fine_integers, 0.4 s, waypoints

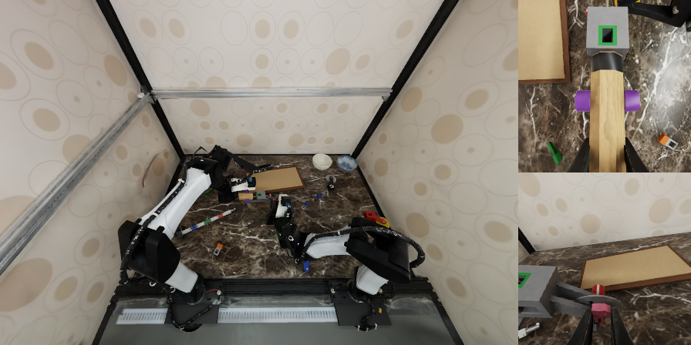R 311 -6 143, 97 18 -16, 14 -96 -22, 15. L 313 156 197, 14 -33 -93, -99 -12 -11, 28. Camera -55 64 799, 63 -1 -77, -1 -100 0
31088,-586,14287,-22100,465,-18377,1463,31278,15617,19662,21874,-19779,4927,2776

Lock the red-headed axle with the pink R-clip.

31046,-400,12889,-22276,284,-18231,733,31317,15524,19748,21825,-19720,5017,0
